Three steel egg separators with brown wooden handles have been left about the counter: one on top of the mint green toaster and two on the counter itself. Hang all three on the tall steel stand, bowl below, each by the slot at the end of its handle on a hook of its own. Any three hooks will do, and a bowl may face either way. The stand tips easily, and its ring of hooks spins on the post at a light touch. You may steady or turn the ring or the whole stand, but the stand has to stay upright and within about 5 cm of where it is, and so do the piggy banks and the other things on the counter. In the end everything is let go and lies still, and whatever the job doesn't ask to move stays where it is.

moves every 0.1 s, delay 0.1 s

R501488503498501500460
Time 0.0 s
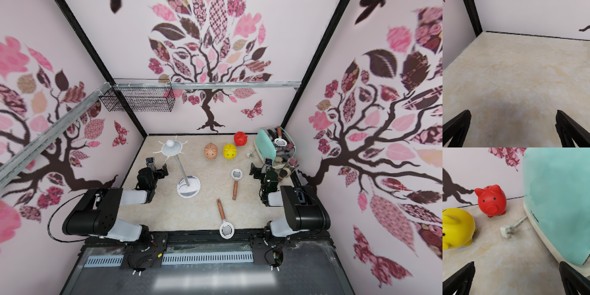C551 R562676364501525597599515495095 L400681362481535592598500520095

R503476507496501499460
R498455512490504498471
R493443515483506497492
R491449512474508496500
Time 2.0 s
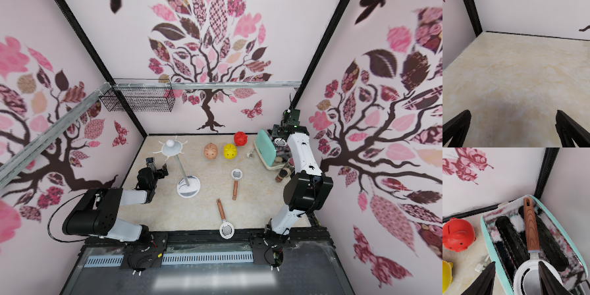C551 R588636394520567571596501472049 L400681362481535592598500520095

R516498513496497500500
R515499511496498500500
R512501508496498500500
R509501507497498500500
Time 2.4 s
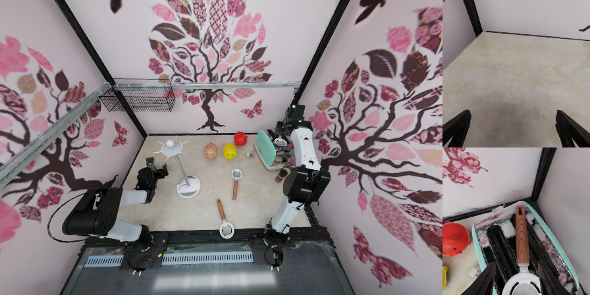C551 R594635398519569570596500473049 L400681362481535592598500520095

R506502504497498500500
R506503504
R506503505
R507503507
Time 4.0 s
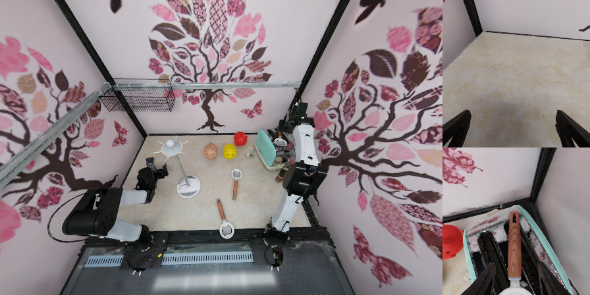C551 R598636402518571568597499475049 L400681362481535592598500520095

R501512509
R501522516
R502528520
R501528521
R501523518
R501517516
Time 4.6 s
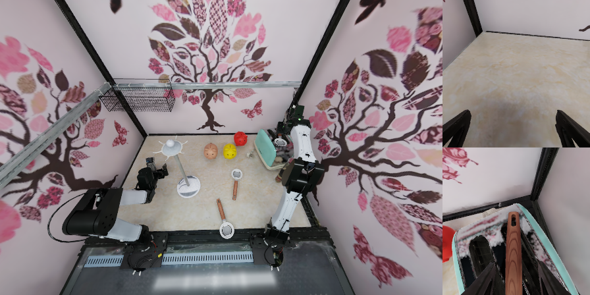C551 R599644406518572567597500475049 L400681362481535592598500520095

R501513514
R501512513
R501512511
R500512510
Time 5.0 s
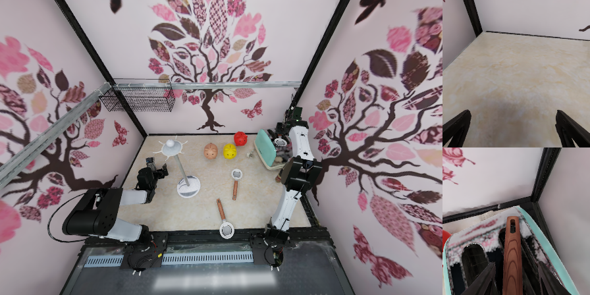C551 R600647409518572567597499475049 L400681362481535592598500520095

R500511510
R500510509
R500510508
R500508507
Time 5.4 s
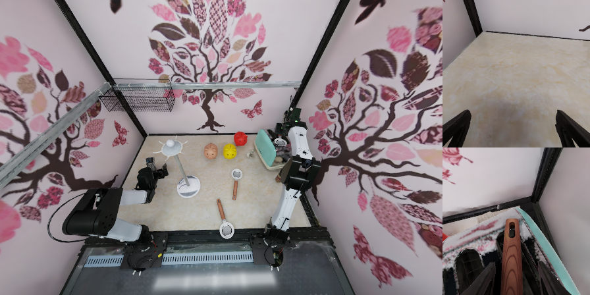C551 R600649411518572567597499475049 L400681362481535592598500520095

R499507505
R499506504
R499505504
R499505504
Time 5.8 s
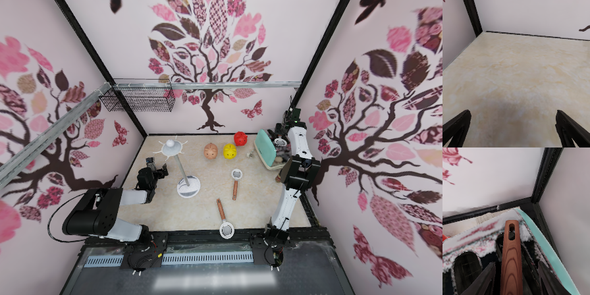C551 R600650411518571568597499475049 L400681362481535592598500520095

R499505504
R498505503
R498505502
R498503501
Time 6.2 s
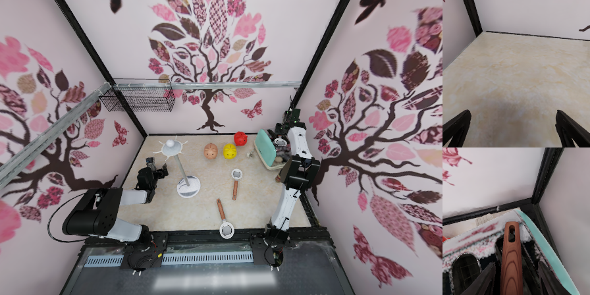C551 R600651412518571568597499475049 L400681362481535592598500520095

R499502500
hold
R500502499
R500502499
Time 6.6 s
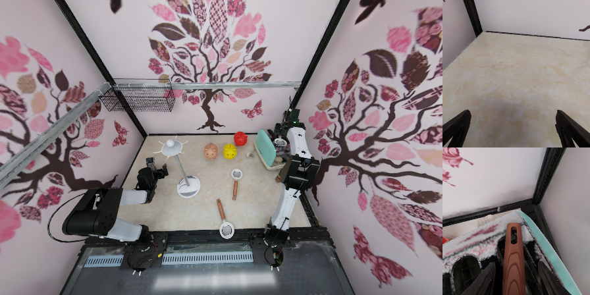C551 R600651413518570569597500475049 L400681362481535592598500520095

R500502499
R500502499
R500502499
R500502498
R500502499
R500502499
R500502499
R500502499
hold
R500502499
R500502499
R500502499
R500501499499500500460
R500501499499500500460
R499502499499500500471
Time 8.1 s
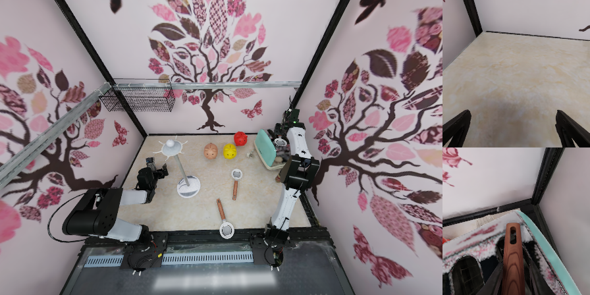C551 R600651413519570569597499474025 L400681362481535592598500520095

R499501499499500500479
R499501499500500500479
R499501499500500500479
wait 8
R499488499501498500490
R499475499502497500490
R488462489505494500490
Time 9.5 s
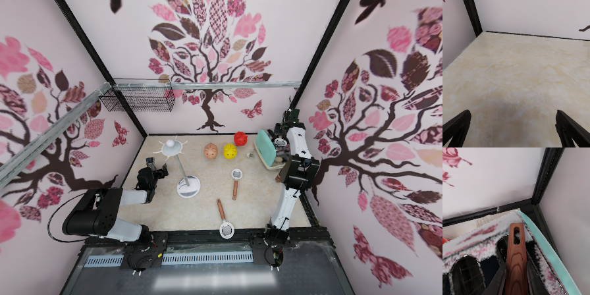C551 R600651412519571568597499474022 L400681362481535592598500520095

R479450481510491499490
R470447474514488498490
R463443470517487498490
R470443482519488498490
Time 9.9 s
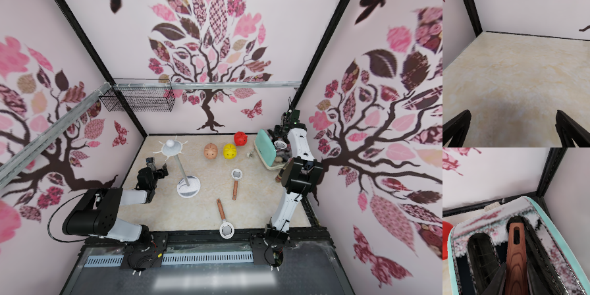C551 R594649404514573567598501479022 L400681362481535592598500520095

R472442487522489497490
R472443488523489497490
R469446483523489497490
R466441482524488497490
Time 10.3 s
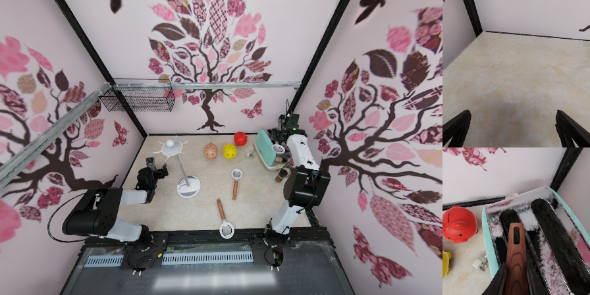C551 R585646396507569572599503488022 L400681362481535592598500520095

R466438482526488498490
R466439481526488498490
R475445488523490498490
R474447488522490498490
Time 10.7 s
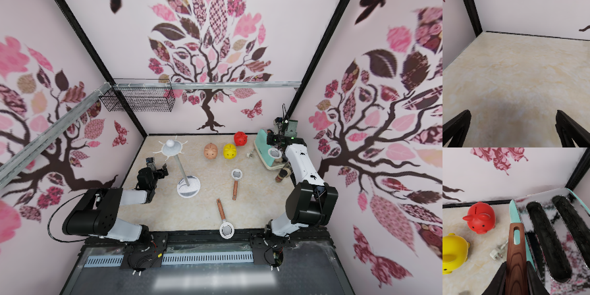C551 R574640387499561579600504497022 L400681362481535592598500520095

R472449486523490499490
R466451479523488499490
R472450484521490499490
R472447485523490500490
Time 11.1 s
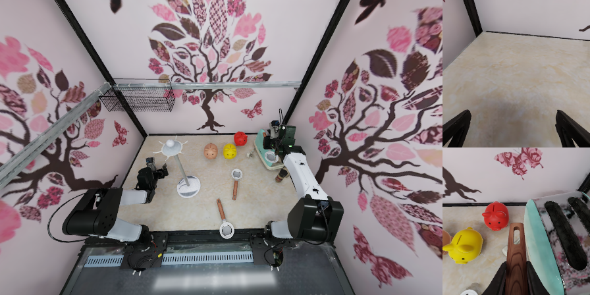C551 R565637380492555583600505506022 L400681362481535592598500520095

R471450484523490501490
R465455477523489502490
R473455483521491502490
R473452483522491503490
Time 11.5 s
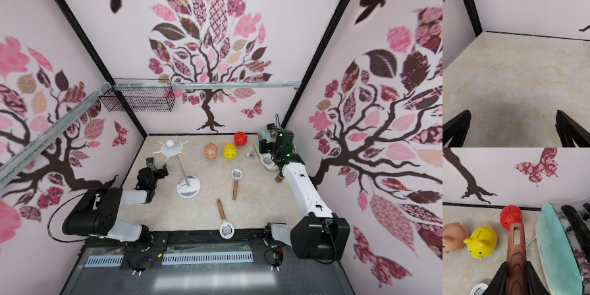C551 R556634373484548587599505515022 L400681362481535592598500520095

R471453482523491504490
R464456476523489505490
R472456482521491505490
R473453483522491506490
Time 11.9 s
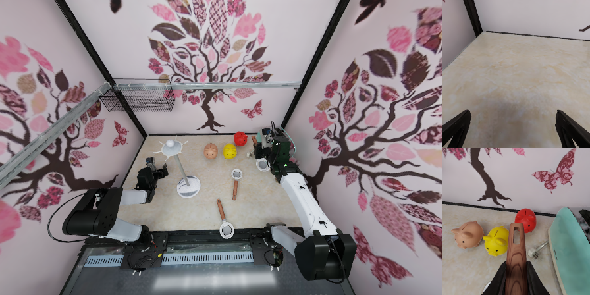C551 R546632366475540588597506524022 L400681362481535592598500520095

R471455481523491507490
R464458474523489507490
R474457480521491506490
R475454482522492508490
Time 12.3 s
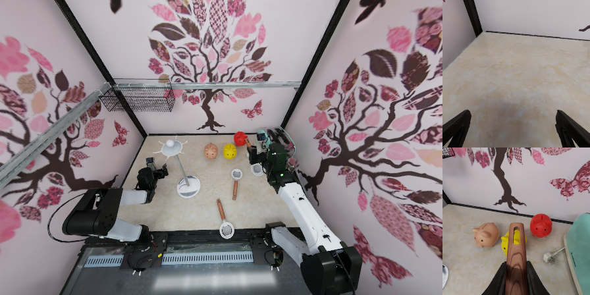C551 R536631360465531588594508534022 L400681362481535592598500520095

R473455480523492509490
R465460473523490510490
R476458480521493508490
R479454482522494510490
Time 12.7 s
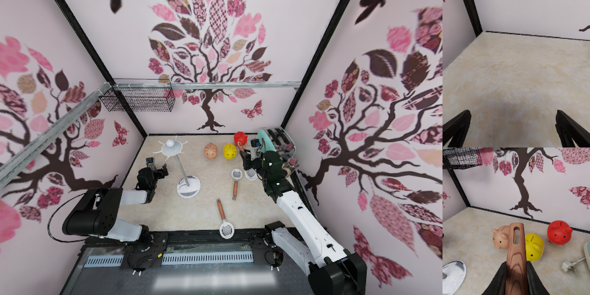C551 R527630354455524586589509544022 L400681362481535592598500520095

R477454480523494511490
R470458474523492512490
R479458479521494511490
R482455481522495512490
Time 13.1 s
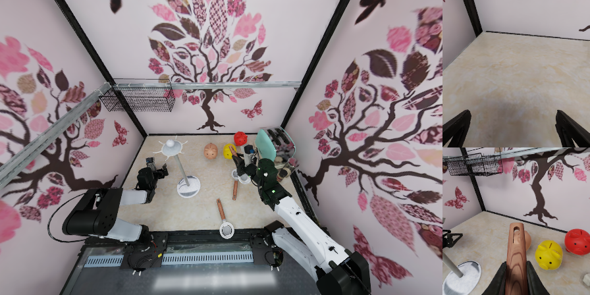C551 R515629346444513582583509555022 L400681362481535592598500520095

R480454479523494514490
R473456473523492515490
R470456470523491516490
R471454471524492517490
